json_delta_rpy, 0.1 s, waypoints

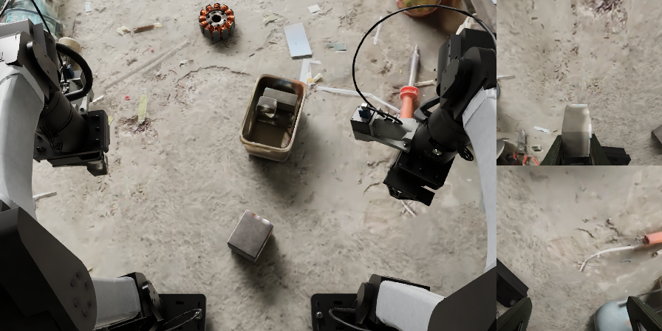R 214 -237 149, -1 0 -100, 86 -50 -1, 89. L 238 269 145, -1 0 -100, 15 -99 0, 24. Camera -2 9 724, 36 1 -93, 0 -100 -1

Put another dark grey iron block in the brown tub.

{"right": {"position": {"x": 0.4, "y": 0.0, "z": -0.3}, "rotation": {"roll": 0.0, "pitch": -0.3, "yaw": -0.1}, "grip": 0.97}, "left": {"position": {"x": 13.6, "y": -36.2, "z": 3.8}, "rotation": {"roll": -0.1, "pitch": -0.5, "yaw": 10.3}, "grip": 0.01}}
